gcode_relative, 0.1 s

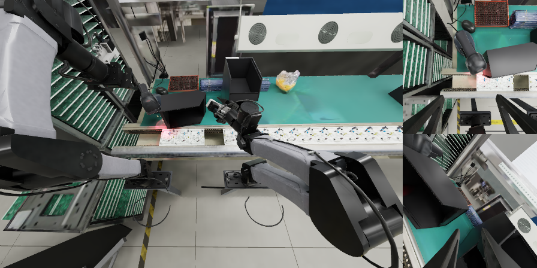R 303 -92 187, 86 51 -7, 39 -54 75, 40. L 274 270 300, 47 -1 -88, 0 -100 1, 92. Camera -99 -27 565, 52 1 -85, 0 -100 -2

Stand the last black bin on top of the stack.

T1 G91 G1 X-1.5 Y4.2 Z-6.4 A-2.8 B-1.8 C2.2 S39.8
